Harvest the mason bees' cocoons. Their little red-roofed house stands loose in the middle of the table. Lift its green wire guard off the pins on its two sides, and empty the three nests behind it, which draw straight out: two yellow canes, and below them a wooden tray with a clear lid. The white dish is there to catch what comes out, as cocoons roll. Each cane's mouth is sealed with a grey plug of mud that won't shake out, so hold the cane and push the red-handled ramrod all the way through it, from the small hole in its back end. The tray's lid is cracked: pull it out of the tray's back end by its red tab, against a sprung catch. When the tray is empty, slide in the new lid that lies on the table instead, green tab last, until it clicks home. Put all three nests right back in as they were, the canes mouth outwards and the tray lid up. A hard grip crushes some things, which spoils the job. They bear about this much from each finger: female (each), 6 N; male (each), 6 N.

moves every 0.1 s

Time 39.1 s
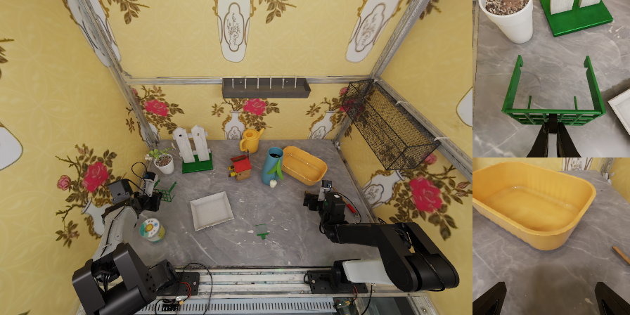C550 R593689353511547587599498489088 L414674342513575565598498483007

L461523514505490498494
L464519525511493498494
L469514534517496498494
L475510538519498498494
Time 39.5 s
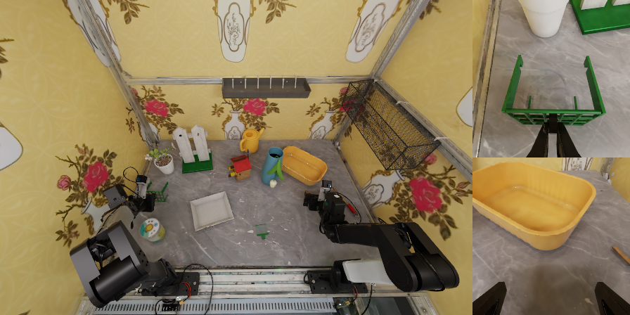C550 R593689353511547587599498489088 L403683345507572569600496493007

L483505540520500499494
L488499538520500500494
L493497535518501501494
L496497530516501500494
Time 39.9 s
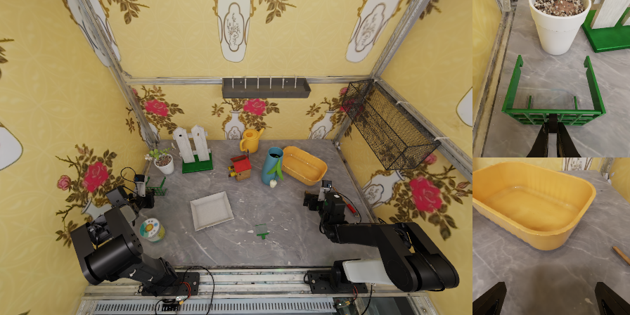C550 R593689353511547587599498489088 L398687355505561579600497495007

L498496525513501500494
L501500519510502500494
L503503513507502499494
L503508510505501499494
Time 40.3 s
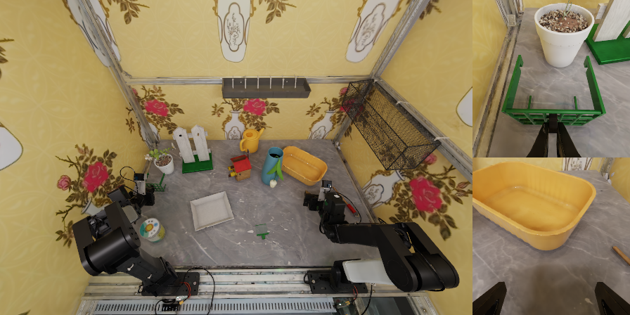C550 R593689353511547587599498489088 L396687359504554584600499496007

L504510508503501498494
L504510507502501498494
L504510507
L503508506
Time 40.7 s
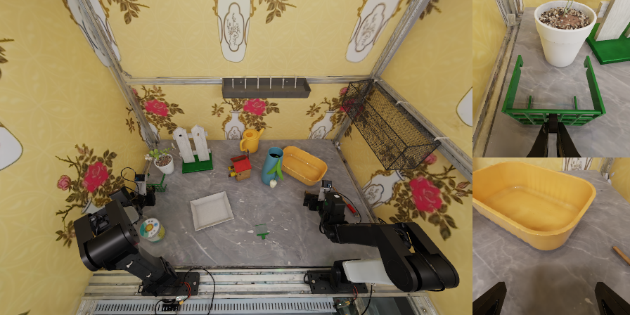C550 R593689353511547587599498489088 L396689359504553585600499496007

L504507505
L504505504
L504505504
L504505504
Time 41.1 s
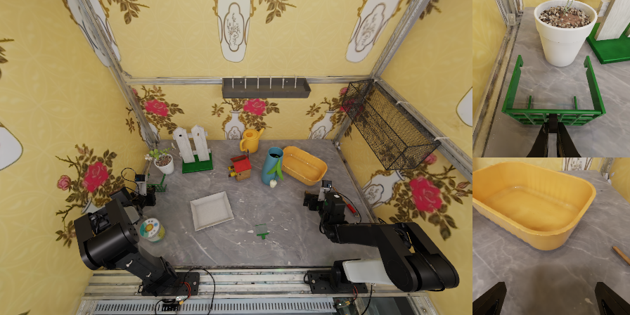C550 R593689353511547587599498489088 L396689359504553585600499496007

L504505504
L504505504
L503503503
L502500501
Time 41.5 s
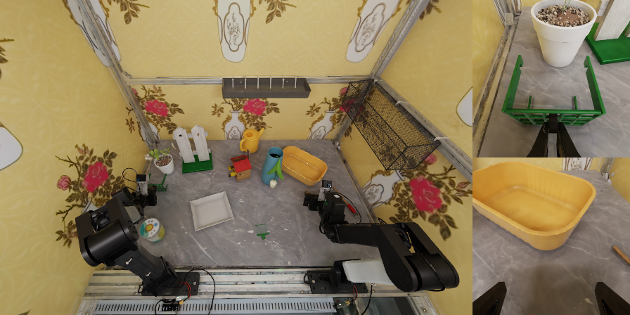C550 R593689353511547587599498489088 L397690360505552585600498495007

hold
hold
hold
hold
R511490497497498499500 L500500500500500500529
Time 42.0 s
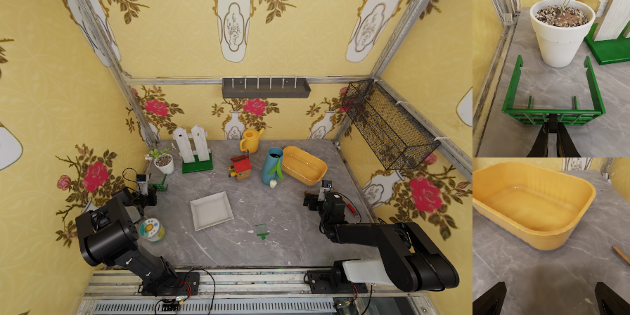C550 R593689353511547587599498489088 L397690360506552585600497495007

R522480495495495498500 L500500500500500500529
R523477495495494498500 L500500500500500500522
R519476491494489496483
R514487483490485495483
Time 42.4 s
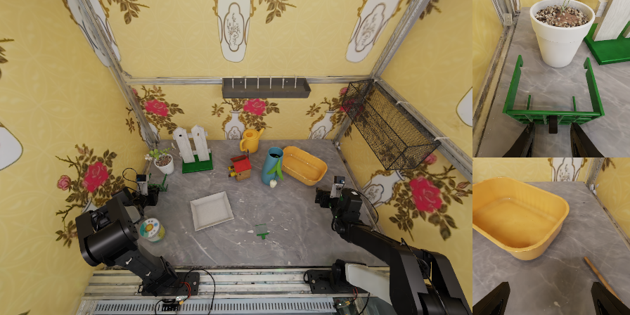C550 R604680352512547587599495489076 L397690360506552585600497495035

R512491479490485495490
R513493474494486496483
R511499469496487497483
R510503468498488498490
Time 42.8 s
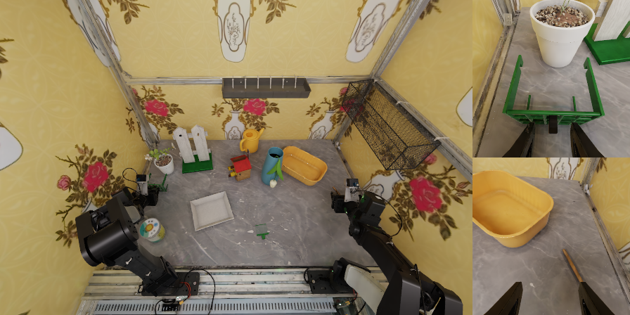C550 R613675344510549586599490495055 L397690360506552585600497495035

R512510470497489500484
R513518473494490503485
R514520477493491505492
R516518484490491507500 L500497493
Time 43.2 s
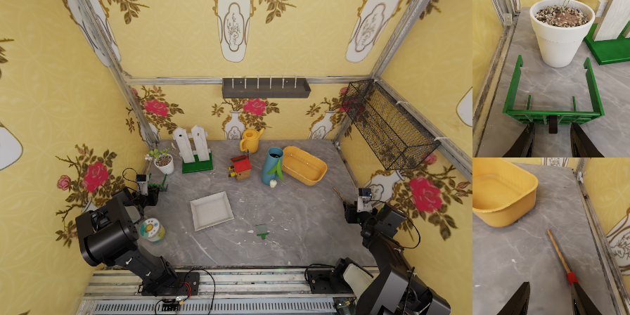C550 R622680335508555583600492496040 L397690360506552585600497495035

R522512492489490507500 L501493486
R521504498491490506500 L501490484
R520507501489490505500 L500480480501501502500
R516512502486489506500 L498473476501503502500
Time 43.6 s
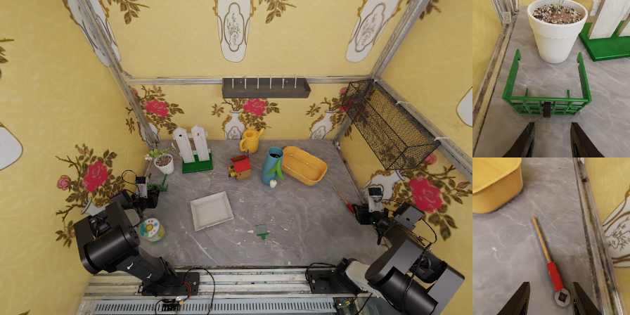C550 R633683334501564576600496501040 L399688356506552585600496495035

R508517505489491506500 L509470486500508502500
R499519505493493505500 L521470499498512501500
R490520504497495504500 L529471510497515501500
R491514502498497503500 L534470516497516501500
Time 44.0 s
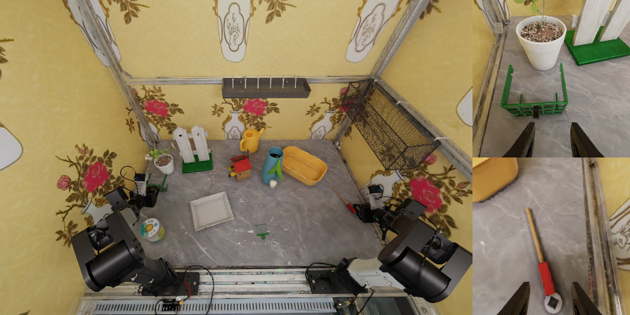C550 R636688336496570572600500506040 L403680356514553584599497485035

R492509502499498502500 L536470516498516501500
R494505500 L536473514498515501500
R495504499 L538477513499515501500
R494505498 L539480512500516501500
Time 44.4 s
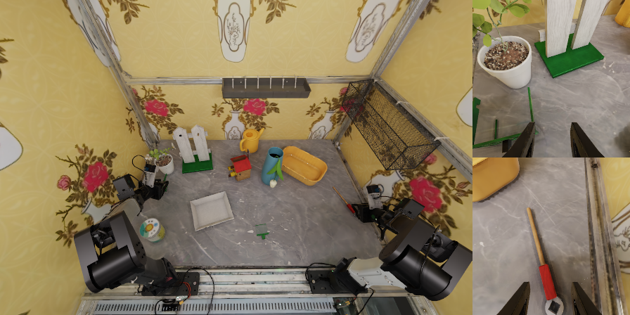C550 R635688337495570572600499507040 L415674361528554579595497469035

R494505498 L540481511501516501500
R494504498 L541484511502516501500
R496503499 L542488511502516501500
R497502499 L541492511502516500500
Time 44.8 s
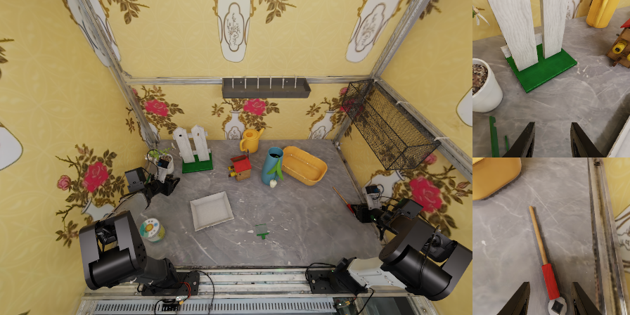C550 R634689337495570571600500508040 L430672365541553574588497453035

R498502499 L540498512502516500500
R498502499 L540502512503517500500
R498502499 L539503513504517500500
R498501499 L539502516505517500500
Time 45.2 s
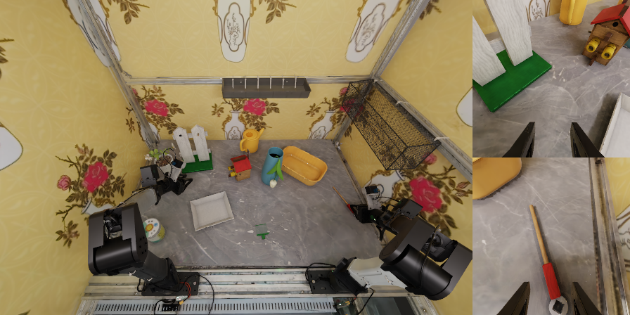C550 R634690336494570571600501508040 L443676366554554565579495439035

L538501518507517500500
L537501519507517500500
L537503520507517500500
L536504521507517500500
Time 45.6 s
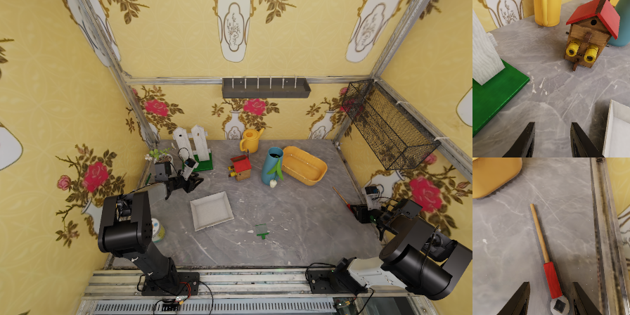C550 R634690336494571571600501508040 L456681371565552555567495426035

L536505522507517500500
L536506522507517500500
L536507523506517500500
L535507523506517500500
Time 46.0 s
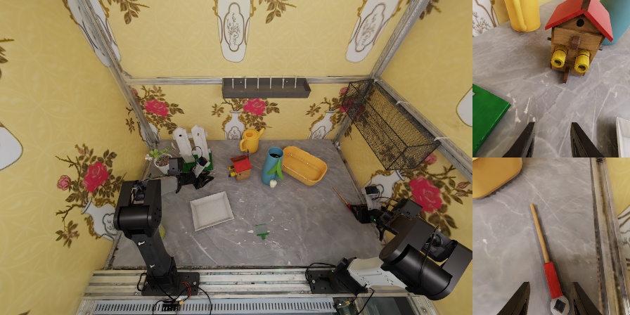C550 R634690336494571571600501508040 L468686377574550545554497416035

L533505523505517500500
L530505519503516500500
L526504515502514500500
L521505510500512500500
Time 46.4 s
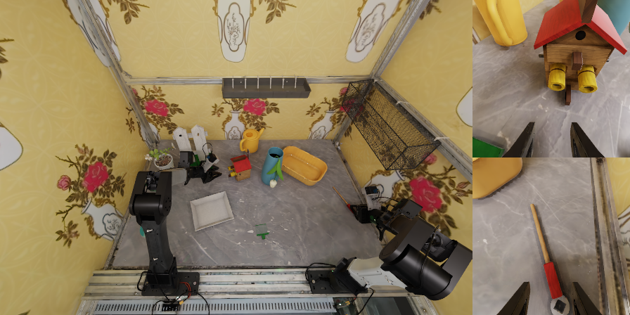C550 R634690336494570571600501508040 L476688384579548537542501409035

L517505506499510500500
L514503503499507499500
L512501501498505499500
L511499501498503499500
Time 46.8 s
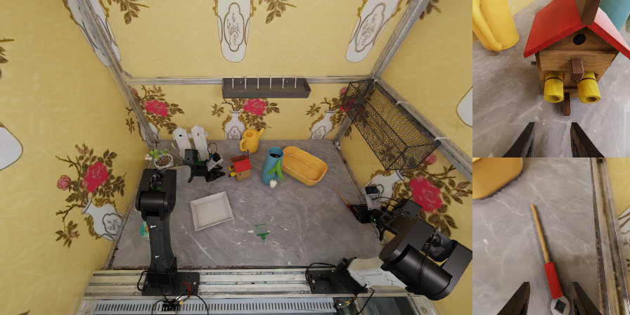C550 R634690336494570571600501508040 L481689385582548531535501406035

L511498503
L510498504
L510499505
L508499506
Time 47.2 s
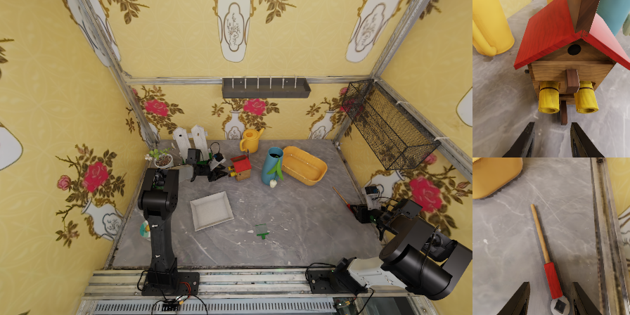C550 R634690336494570571600501508040 L485689385583548529533501406035

L505498506
L502498506
L500498506
L499498506
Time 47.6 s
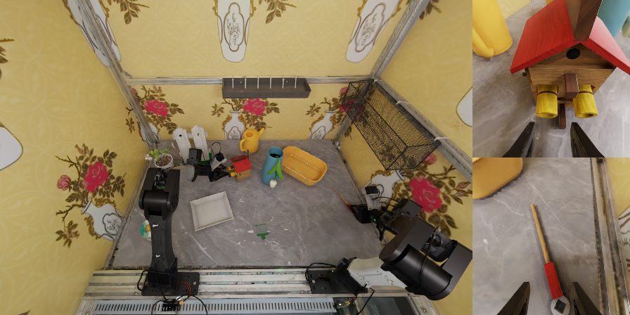C550 R634690336494570571600501508040 L486689385583548529533500406035

L499498506
L499498506
L499499504
L499501502
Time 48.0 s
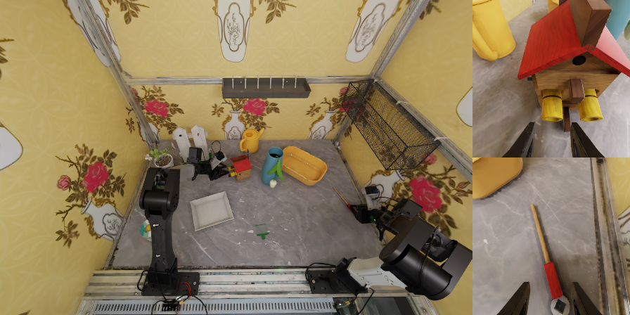C550 R634690336494570571600501508040 L486688387583547530533501406035

L499502500
L499502499
L499502499
hold
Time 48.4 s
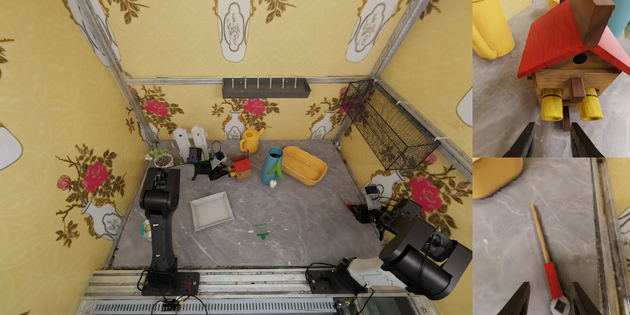C550 R634690336494570571600501508040 L486689387583548529533500406035

hold
hold
R502504500 L502501502
R503509500 L504501503
R503513501501500500500 L507501506
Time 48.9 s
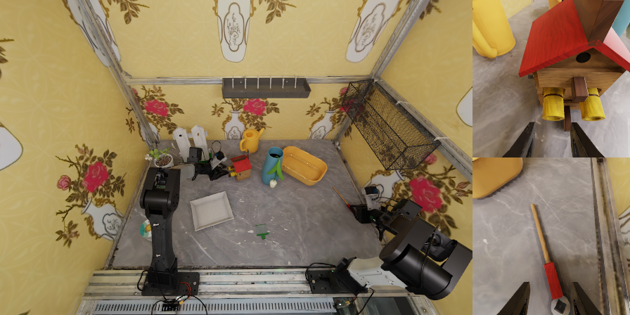C550 R634691336493570571600501508040 L486689387582548529534500406035

R502517503 L510500508
R502515505 L514499506
R503512507 L514499503
R504509508 L512499501
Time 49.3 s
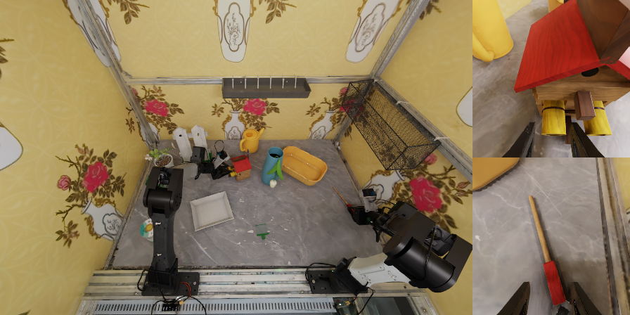C550 R633695337493570571600502508040 L489690388582549528533499406035

R503508508 L508498502
R502509507 L504498503
R503510506 L502498503
R503510505 L501498503
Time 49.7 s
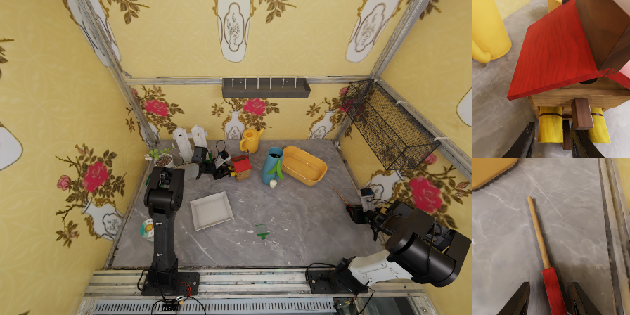C550 R633697338492570571600502508040 L491690388582549529534498406035

R503507504 L502498503
R503505503 L502499502
R503503502
R503504501
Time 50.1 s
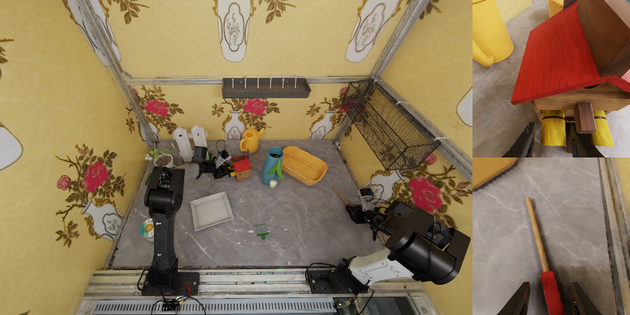C550 R634698339493569572600502508040 L491689389582548530534500406035

R502505500
R502504500
R502504500
R502503500
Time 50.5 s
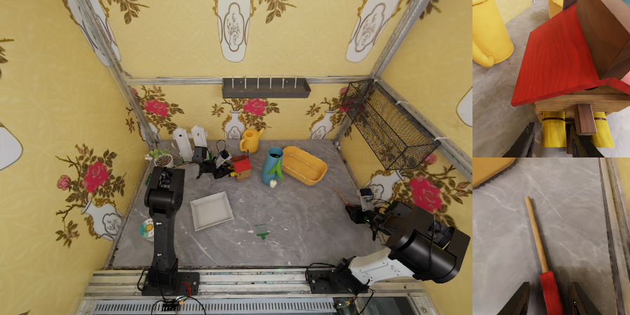C550 R634698339493569572600502508040 L491689389583548530534501406035

R502502500
hold
hold
hold
